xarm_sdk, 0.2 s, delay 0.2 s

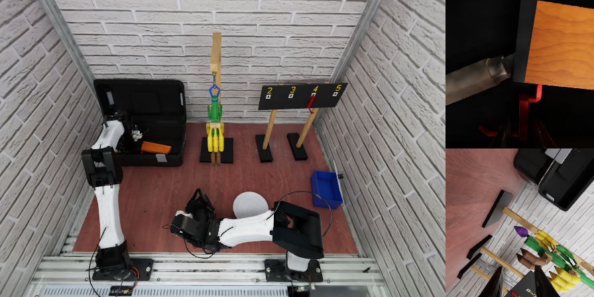R 227 32 157, 96 7 -26, 18 54 82, 35. L 498 386 26, 3 -1 -100, -9 -100 1, 26. Camera -140 -39 904, 62 -1 -79, 0 -100 1
right.set_servo_cartesian([227.0, 31.9, 156.9, 107.6, 30.5, 103.6])
right.set_gripper_position(318)
left.set_servo_cartesian([498.2, 385.7, 26.3, 179.6, -1.8, -5.3])
left.set_gripper_position(234)

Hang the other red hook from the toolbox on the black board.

right.set_servo_cartesian([227.0, 32.0, 157.0, 107.6, 30.4, 103.6])
right.set_gripper_position(327)
left.set_servo_cartesian([505.4, 385.3, 8.6, 180.8, -3.2, -6.4])
left.set_gripper_position(237)
